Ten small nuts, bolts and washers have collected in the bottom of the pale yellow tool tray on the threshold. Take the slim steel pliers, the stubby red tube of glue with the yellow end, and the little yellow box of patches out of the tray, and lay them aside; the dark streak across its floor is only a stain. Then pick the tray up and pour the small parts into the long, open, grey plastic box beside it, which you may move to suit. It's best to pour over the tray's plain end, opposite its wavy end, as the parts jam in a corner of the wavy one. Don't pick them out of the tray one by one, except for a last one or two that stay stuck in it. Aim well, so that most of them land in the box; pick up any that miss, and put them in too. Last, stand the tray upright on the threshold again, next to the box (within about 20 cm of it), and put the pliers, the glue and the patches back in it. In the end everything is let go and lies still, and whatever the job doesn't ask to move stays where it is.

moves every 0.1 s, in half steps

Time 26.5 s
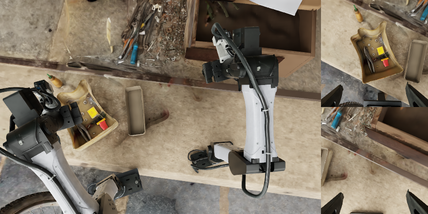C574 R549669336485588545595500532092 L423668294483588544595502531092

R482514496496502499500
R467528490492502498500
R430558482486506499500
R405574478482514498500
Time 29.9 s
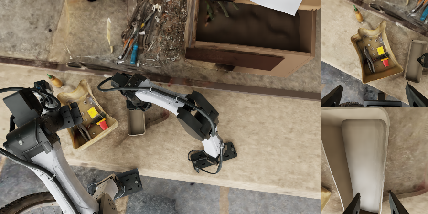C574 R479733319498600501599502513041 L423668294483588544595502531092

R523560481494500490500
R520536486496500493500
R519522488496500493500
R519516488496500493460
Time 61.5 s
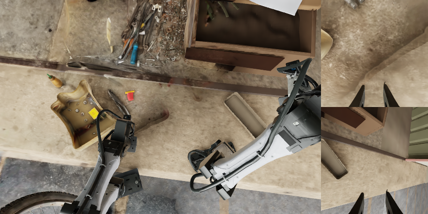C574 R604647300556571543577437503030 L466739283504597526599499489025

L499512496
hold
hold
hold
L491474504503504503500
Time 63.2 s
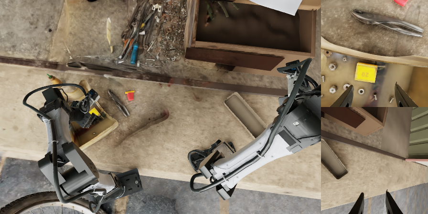C574 R604647300556571543577437503030 L427729311530591528576495436059

L486540532524528495500
L502510519517516496500
L507504504508508494500
L506500499504504493500
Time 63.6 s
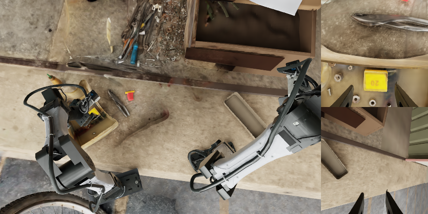C574 R604647300556571543577437503030 L425732314531590532570501428059

L506500499502500492500
L506500501502500490500
L506500501502498490500
L504500499502498492500
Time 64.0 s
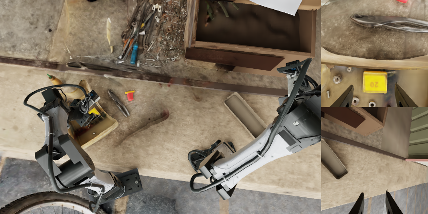C574 R604647300556571543577437503030 L426733314533589532569500428059

hold
hold
hold
hold
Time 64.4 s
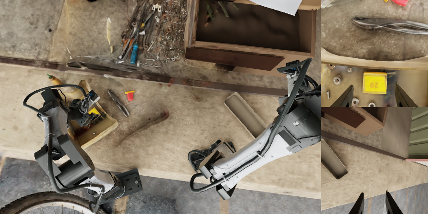C574 R604647300556571543577437503030 L426732314534588533570500428059

hold
L497516497
L495532497500502502500
L495542497
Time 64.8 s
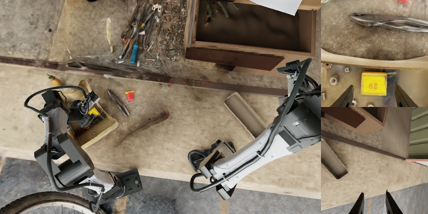C574 R604647300556571543577437503030 L426735314535588533570499428059

L497544497
L498540500
L498536500
L498526500
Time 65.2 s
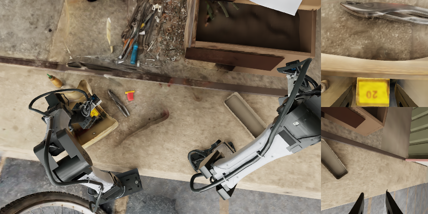C574 R604647300556571543577437503030 L426741313535587533570499428059

L498522500
L498522500498502501473
L499522498495502503473
L502522492494502501487
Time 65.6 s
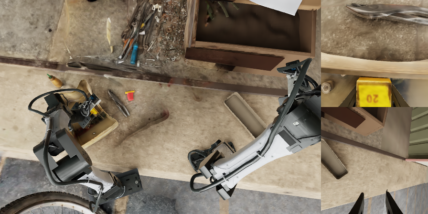C574 R604647300556571543577437503030 L425741315535587536570502428044

L504520493494502501490
L504520491492502500490
L504520491492502500490
L504518491492502500490
L502516492493502503490
L502484492495502503490
L502454490497502505490
L513408472498496508490
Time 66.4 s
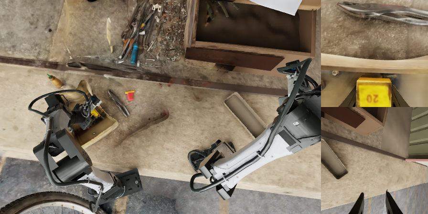C574 R604647300556571543577437503030 L427739311538587531569496428044

L514364466505492514490
L536346461508484516490
L560360456503474513490
L594402448498466508490
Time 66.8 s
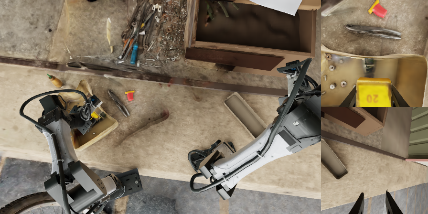C574 R604647300556571543577437503030 L433719304532588535573501432044

L619434440495458503490
L624474435496452501490
L616496435498448501490
L593544444500444500490
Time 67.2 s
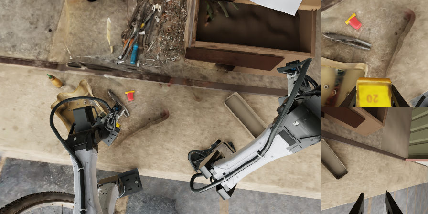C574 R604647300556571543577437503030 L459713292526587541581502442044

L570578455502440500490
L535610465496438499490
L507622477494438501490
L490602489494446501490
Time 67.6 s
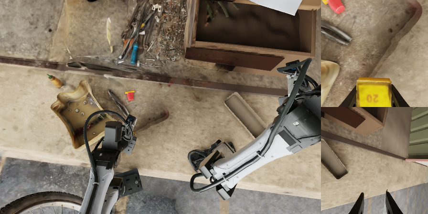C574 R604647300556571543577437503030 L469732286519587544592500460044

L487580493495456503490
L488552499499468504490
L489536502501476504490
L488516506503482505490
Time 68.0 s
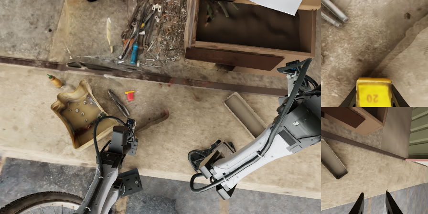C574 R604647300556571543577437503030 L469742285514589544596498473044

L490504508503488505490
L490500506503490505490
L493500504503492505490
L493500504503494505490
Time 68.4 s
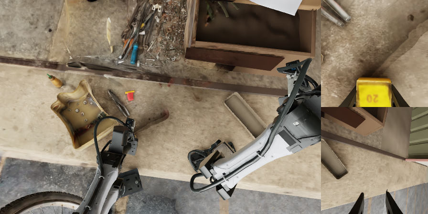C574 R604647300556571543577437503030 L469742285513589544597498475044

L491500504503494507490
L493500503503496505490
L493500503
L496498501
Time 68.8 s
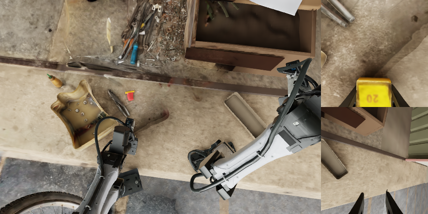C574 R604647300556571543577437503030 L468742286511588546597500477044

hold
hold
hold
hold
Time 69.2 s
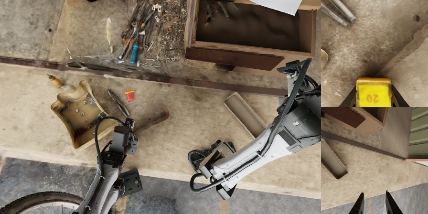C574 R604647300556571543577437503030 L468742286510588546597501477044

hold
L505478515507500497514
L508460529515500497514
L501440523511498498510
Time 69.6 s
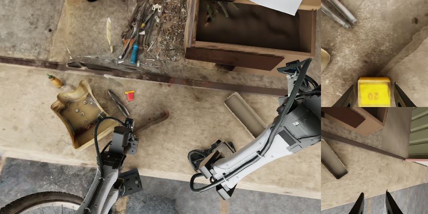C574 R604647300556571543577437503030 L467741286510588547597501478056

L494422517504496499500
L473382512499482498500
L454354506493470496500
L419352512489454493500
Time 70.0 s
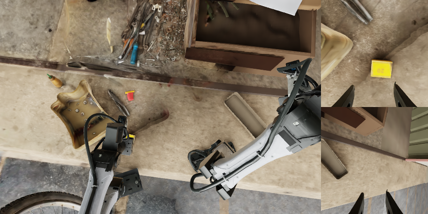C574 R604647300556571543577437503030 L461725282504592538599501489056

L397366517486444491500
L375414532479446485492
L366452547478452480492
L359478559478460478488
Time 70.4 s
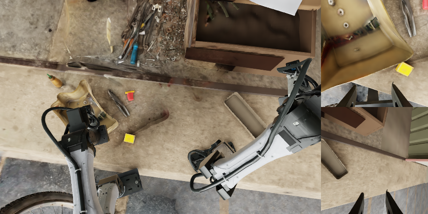C574 R604647300556571543577437503030 L438713286497598522596496528047

L357486567482464481492
L351484576485464484495
L347484575483460486500
L352486570484460490500
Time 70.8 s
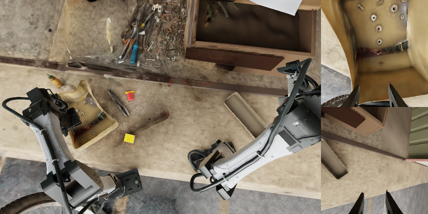C574 R604647300556571543577437503030 L413712296503600507586494550041

L355490567485458494500
L388492550490466498500
L414496535493472503500
L453496518496484501500
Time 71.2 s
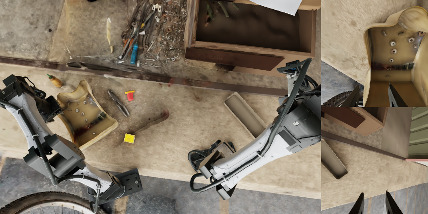C574 R604647300556571543577437503030 L397712304505600500577496564041

L471496512500490502500
L482498506500494502500
L485498505
L485500503
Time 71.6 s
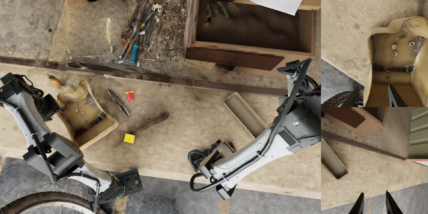C574 R604647300556571543577437503030 L396711305504600500575497566041

L487502503
L489502502
L493500503
L496500501
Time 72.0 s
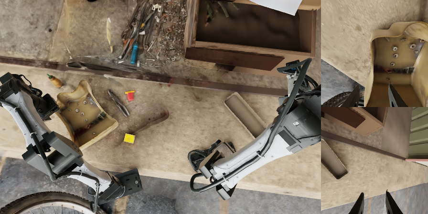C574 R604647300556571543577437503030 L394711305504600500575497567041

hold
hold
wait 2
L502518500496500493500
L502534499489502487500
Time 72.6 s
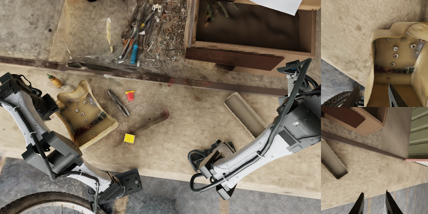C574 R604647300556571543577437503030 L394712305506600498574497567041

L505560497480502479500
L507574497475504476500
L506566499478504478500
L504552501483504484500
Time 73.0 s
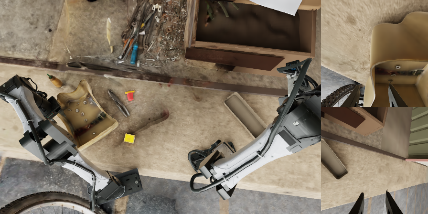C574 R604647300556571543577437503030 L395723304518597484574497567041

L504532501491504488500
L503526503492504490500
L503516503496504493495
L503510503499504496495
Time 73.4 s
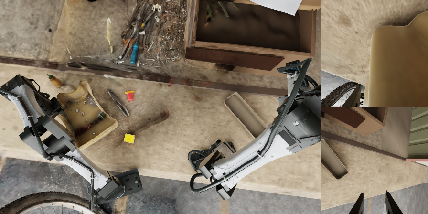C574 R604647300556571543577437503030 L395729304523595478574498568037

L503502503502504499462
L503498503502504499463
L504498501502504499488
hold
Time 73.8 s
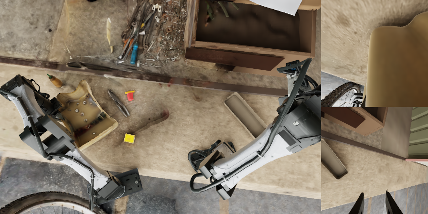C574 R604647300556571543577437503030 L395729304524595478573497568004

hold
hold
hold
hold
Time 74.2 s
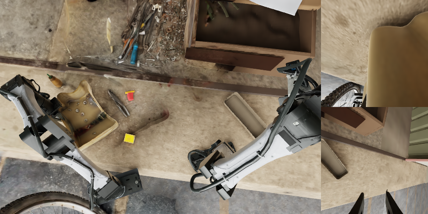C574 R604647300556571543577437503030 L395729304525595479574496567004

hold
hold
hold
hold
hold
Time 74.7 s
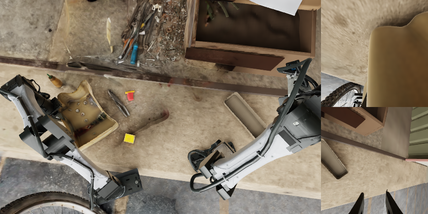C574 R604647300556571543577437503030 L395729304525594479574495567004

L501482496503502505497
L501466494506502508497
L525420489515500514497
L547378491525496518497
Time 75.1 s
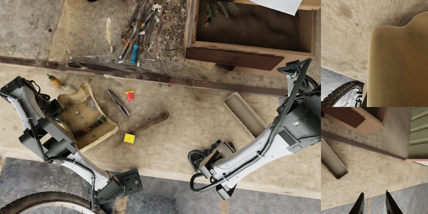C574 R604647300556571543577437503030 L397724301520596479576498565004

L606374502523494514497
L654396516521492507497
L687442534513496499497
L694470548512500494497
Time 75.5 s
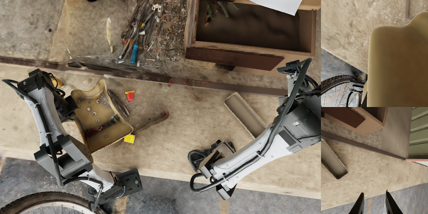C574 R604647300556571543577437503030 L420709301510598485581501559004

L688472567519510496497
L685464576525520498497
L682456584533532500497
L678452589535540498497
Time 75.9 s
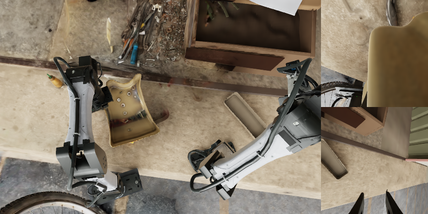C574 R604647300556571543577437503030 L449706312503600494592500538004

L673448594540546495497
L673450596543548494497
L674462588539550493497
L678472581535552492497
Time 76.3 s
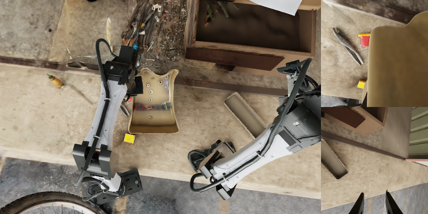C574 R604647300556571543577437503030 L478699326504598517600495507004

L682470574535552490497
L686462566538550486497
L689452555541548483497
L691448545540548481497
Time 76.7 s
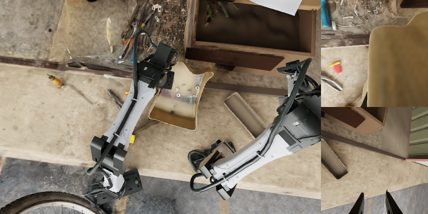C574 R604647300556571543577437503030 L504695336514593534598493479004

L694446531538548476497
L696446523537550474497
L698450507534550471497
L700450498532550468497
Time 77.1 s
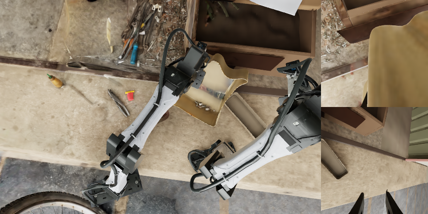C574 R604647300556571543577437503030 L538686341536578551586493450004

L705458486531548466497
L710466480527548465497
L708486473523544464497
L704502470519542463497
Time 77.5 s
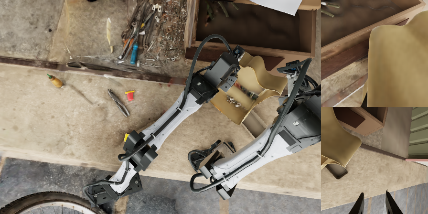C574 R604647300556571543577437503030 L566682340556562555574494433004

L672524466511536470497
L644534464505530477497
L601526470502522482497
L575508477500518482497
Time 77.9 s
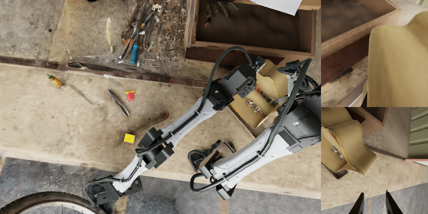C574 R604647300556571543577437503030 L588689337568551552563493423004

L551504477497514487497
L540502479494514490497
L536500480494512490497
L534500479494512490497
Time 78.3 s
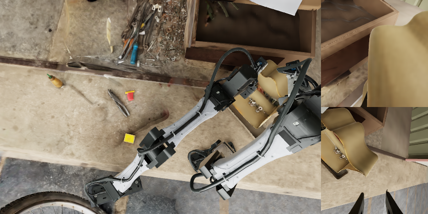C574 R604647300556571543577437503030 L590690337570550552563493422004

L532500479494512492497
L532500479494512492497
L527500480494512492497
L516498485495508495497
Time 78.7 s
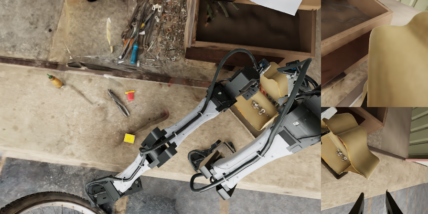C574 R604647300556571543577437503030 L593690335572549549560492420004

L508496492495504495497
L502496499
L500494502
L499494504
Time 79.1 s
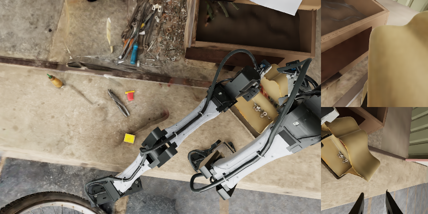C574 R604647300556571543577437503030 L594691334574549545557489419004

L497494505
L497494505
L497496503
L497496505
L497496505
L497496503
L497496503
L497496503
L497496503
L497496503
L498496501
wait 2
L498494501505500495497
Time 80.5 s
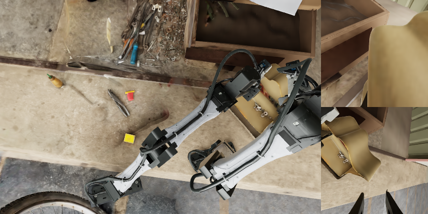C574 R604647300556571543577437503030 L595690334574549546557488419004

L496492501509500490497
L485498494512500484497
L474486488515500479497
L463476481520500474497
